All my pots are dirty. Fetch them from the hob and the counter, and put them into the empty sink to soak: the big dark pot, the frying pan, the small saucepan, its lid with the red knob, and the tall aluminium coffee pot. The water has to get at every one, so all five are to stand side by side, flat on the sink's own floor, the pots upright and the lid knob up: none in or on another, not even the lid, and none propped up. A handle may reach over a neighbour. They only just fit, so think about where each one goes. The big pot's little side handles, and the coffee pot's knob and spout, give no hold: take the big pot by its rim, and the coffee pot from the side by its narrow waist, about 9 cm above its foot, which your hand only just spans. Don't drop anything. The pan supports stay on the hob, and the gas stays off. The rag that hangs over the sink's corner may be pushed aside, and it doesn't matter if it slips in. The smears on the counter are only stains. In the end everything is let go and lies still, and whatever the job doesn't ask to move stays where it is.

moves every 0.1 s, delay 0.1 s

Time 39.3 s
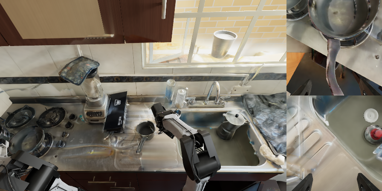C545 R525693364530589534575500434069 L335680317471587540588509546074

R436457455501486501500
R437456456502486501500
R444460457502488501500
R452464459502490501500
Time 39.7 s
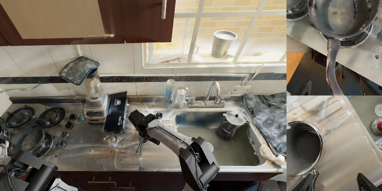C545 R500683350522589539588499452069 L335680317471587540588509546074

R464470465502493501500
R470474471502494500500
R479481479501496500500
R484485484501497500500
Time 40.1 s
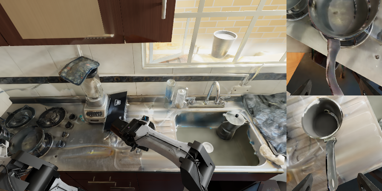C545 R487676340517589542592500462069 L335680317471587540588509546074

R493489491
R498490495
R500491498
R500492499
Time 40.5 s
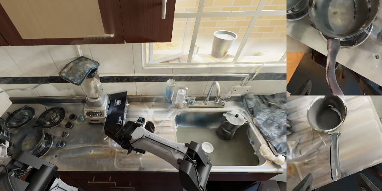C545 R486676338518589542593499463069 L335680317471587540588509546074

R499492500
R499491500
R499492500
R499494499
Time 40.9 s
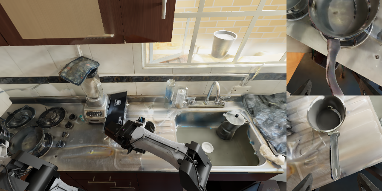C545 R486674338518589543593500462069 L335680317471587540588509546074

R500496499
R500497499
R500497500
R500498500
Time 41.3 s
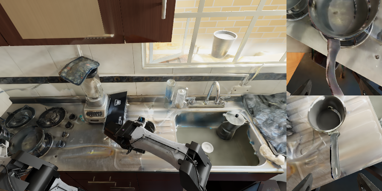C545 R486674338518589543593500462069 L335680317471587540588509546074

R500498500
R500498500
hold
hold
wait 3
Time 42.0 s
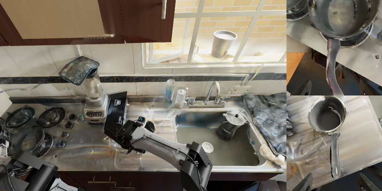C545 R486673338517589543593500462069 L335680317471587540588509546074

hold
R502509505 L497508504
R504518509500501500500 L494516507
R508533516 L489528512500499500500
R510543522 L485535517
R508543523 L483533518
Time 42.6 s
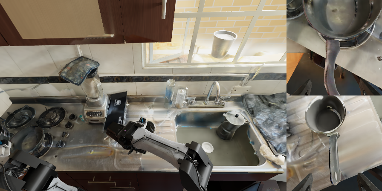C545 R489681341519589542592499460069 L334688319473588540589507545074

R502538522 L482527516500497503500
R498533519 L482520513501497504500
R498532516 L484516511501497504500
R499531513 L486514509501497503500
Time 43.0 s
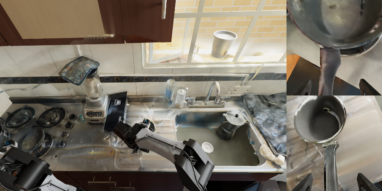C545 R491688346518588544592502460069 L331697324472588540589508545074

R500530511 L488513508500498502500
R499523507497499499500 L491508505
R499518504497499499500 L493504503
R499515501497499499500 L495500501
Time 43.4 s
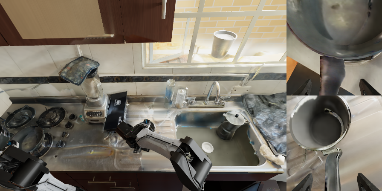C545 R491692349517588545592502460069 L329701325472587539589508545074

R500513500497499499500 L496500501
R500513500497499499500 L497500501
R501513499496499499500 L497500501
R501512499496499499500 L498500501
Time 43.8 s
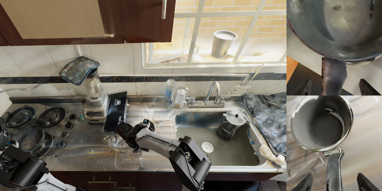C545 R490693350517588545592502461069 L328700326470587539588509546074

R501510498497499499500
R500505498
R499502498
hold
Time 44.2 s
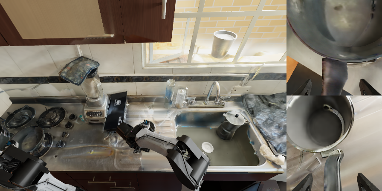C545 R491696349518588543592500461069 L328701326470587539588509547074

hold
hold
R500500500500500500460 L499499500500500500460
R500500500500500500460 L499499500500500500460
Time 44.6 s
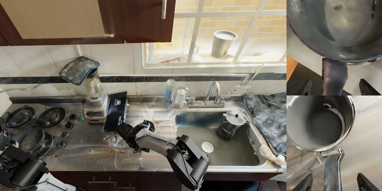C545 R491696349518589543592500462051 L328701326470587539588509547057

R500500500500500500460 L499499500500500500460
R500500500500500500470 L499499501501500500463
R500500500500500500473 L499499501501500500463
R500500500500500500473 L499499501501500500463
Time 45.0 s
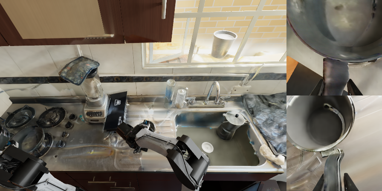C545 R491696349518589543592500462029 L328701326470587539588509547038

R500500500500500500473
R500490500 L500490501
R500482500 L500481501
R500468500 L500468501
R500456501 L499457501
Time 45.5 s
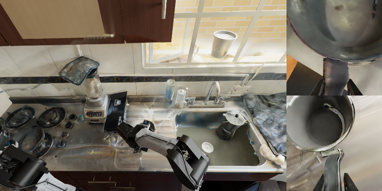C545 R491695348518590540592499462029 L329700325473589537588507547037

R500460504503501501490 L498460502502500503490
R501470504504501501490 L497467503503500505490
R503480502504501500490 L498474503503500505490
R503482503504501501490 L497476504504501506490
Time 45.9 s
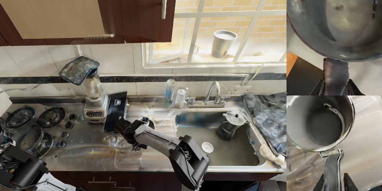C545 R491689348519590539592497462028 L329696324475590535588505547037

R501481505505501502490 L495474505505501507490
R500481507506501502490 L493474506505501508490
R498482506506501502490 L493476506505501507490
R499485506506501502490 L494481506504501506490
